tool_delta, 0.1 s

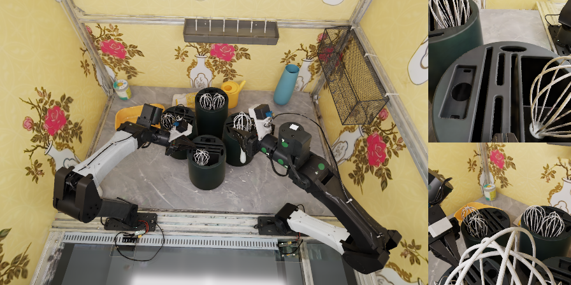R 86 559 406, -67 22 71, 74 10 67, 46. L -78 717 434, 90 43 -4, -4 -1 -100, 1. Camera 941, 1 85 53, 100 -1 0

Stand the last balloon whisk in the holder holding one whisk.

R532471505502519496456 L487498503502497499501
